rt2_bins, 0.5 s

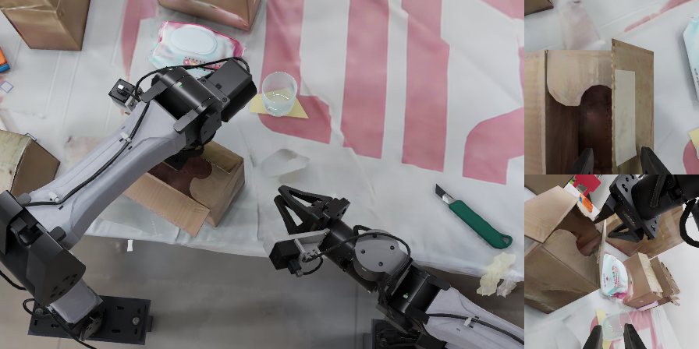R 203 -20 197, 60 78 -16, 55 -26 79, 19. L 296 175 181, 24 35 -91, 90 -44 7, 40. Camera -5 10 978, 30 1 -96, 8 -100 2

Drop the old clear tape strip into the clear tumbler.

0 128 127 128 128 128 128 199 127 128 119 128 128 128 148
